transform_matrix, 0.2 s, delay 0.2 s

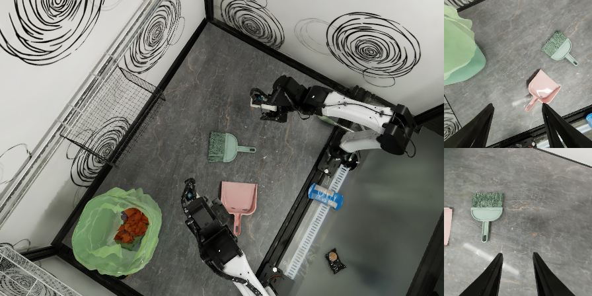R 325 -262 144, 51 24 -82, 42 -91 -1, 46. L 323 161 246, 34 -16 -93, -41 -91 1, 75. Camera 282 127 1224, 10 -17 -98, -86 -51 0
right matrix: 0.749 0.422 0.511 0.325 0.343 -0.907 0.245 -0.262 0.567 -0.008 -0.824 0.144; gripper: 0.046
left matrix: 0.849 -0.407 0.336 0.323 -0.376 -0.913 -0.158 0.161 0.371 0.008 -0.929 0.246; gripper: 0.075

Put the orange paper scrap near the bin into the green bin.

done
